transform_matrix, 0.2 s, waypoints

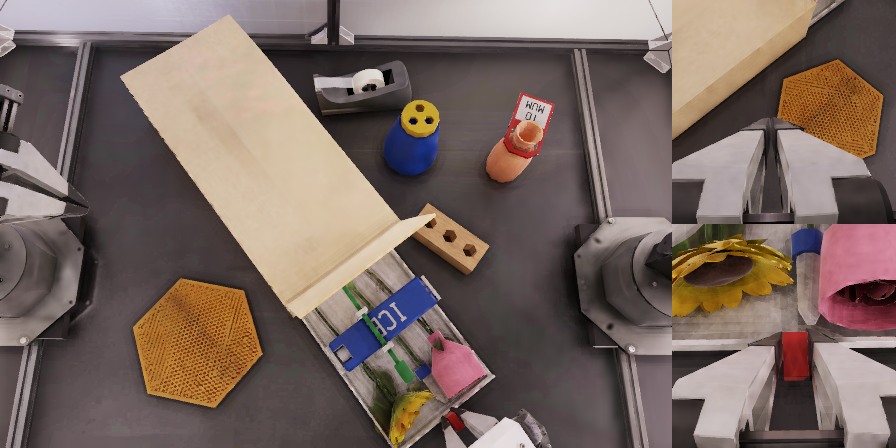R -196 -172 42, 56 42 -71, 60 -80 0, 12. L 1 225 342, 0 -57 -82, -100 0 0, 0. Camera -148 -5 773, 30 0 -95, 1 -100 1
right matrix: 0.571 0.599 0.562 -0.196 0.426 -0.801 0.421 -0.172 0.702 -0.001 -0.712 0.042; gripper: 0.012
left matrix: -0.003 -1.000 0.001 0.001 -0.820 0.001 -0.573 0.225 0.573 -0.003 -0.820 0.342; gripper: 0.000

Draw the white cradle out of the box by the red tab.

right matrix: 0.572 0.603 0.556 -0.233 0.435 -0.798 0.417 -0.202 0.695 0.003 -0.719 0.039; gripper: 0.005
left matrix: -0.003 -1.000 0.001 0.001 -0.820 0.002 -0.572 0.225 0.572 -0.002 -0.820 0.342
